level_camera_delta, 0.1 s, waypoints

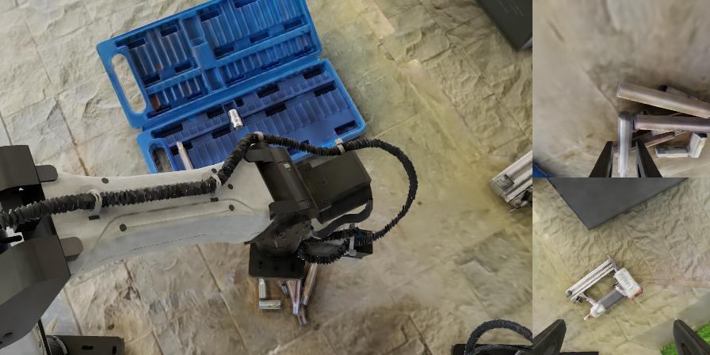R 485 394 268, 3 87 48, 100 -1 -5, 94. L -9 691 152, 0 100 0, -6 0 -100, 20. Camera 716, -4 94 35, 100 4 0

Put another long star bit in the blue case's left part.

R500500500 L500500500500500501480
